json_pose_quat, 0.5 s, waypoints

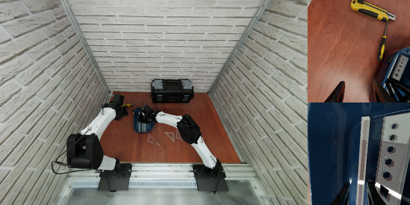R 365 181 30, 22 58 -78, 16 -81 -56, 26. L 353 311 137, 38 12 -92, 49 -87 9, 47. Camera -48 65 799, 63 0 -78, 0 -100 1
{"right": {"position": [0.365, 0.181, 0.030], "rotation": [0.304, -0.943, -0.040, -0.131], "gripper": 0.026}, "left": {"position": [0.353, 0.311, 0.137], "rotation": [0.006, -0.945, -0.257, -0.203], "gripper": 0.047}}

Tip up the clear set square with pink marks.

{"right": {"position": [0.366, 0.178, 0.091], "rotation": [0.282, -0.950, -0.040, -0.124]}}
